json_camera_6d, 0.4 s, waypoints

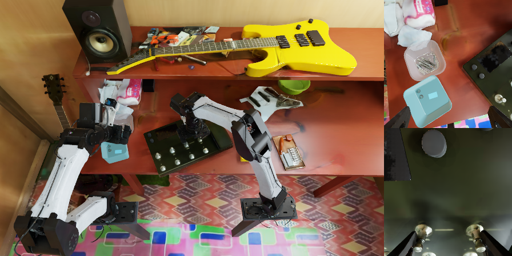R 4 50 1003, 0 56 83, 93 -31 22, 76. L -281 6 876, 14 -9 99, 97 19 -12, 94. Camera 958, 0 -51 -86
{"right": {"position": [0.004, 0.050, 1.003], "rotation": [-0.378, -0.766, 0.519, 0.926, -0.311, 0.215], "gripper": 0.076}, "left": {"position": [-0.281, 0.006, 0.876], "rotation": [0.180, -0.977, -0.115, 0.974, 0.193, -0.118], "gripper": 0.094}}

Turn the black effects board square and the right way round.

{"right": {"position": [0.015, 0.049, 1.018], "rotation": [-0.021, -0.857, 0.515, 1.000, -0.022, 0.004], "gripper": 0.036}, "left": {"position": [-0.281, 0.007, 0.876], "rotation": [0.180, -0.977, -0.113, 0.974, 0.193, -0.118], "gripper": 0.094}}
